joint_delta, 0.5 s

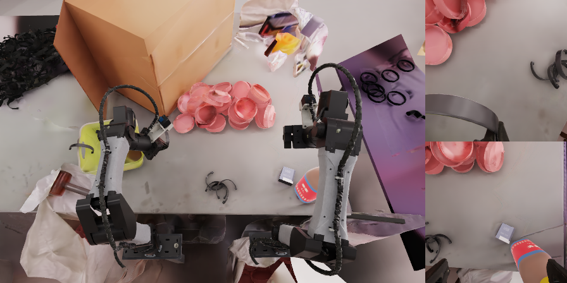R joints -12 76 98 -84 -7 -12, 271 -268 319, 48 2 -88, 3 -100 -1, 93. L joints 8 86 73 -62 35 55, 319 176 190, 29 -54 -79, -81 -58 10, 4. Camera -100 -12 974, 48 2 -88, -1 -100 -2

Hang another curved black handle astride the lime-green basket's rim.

L681833910252715556496
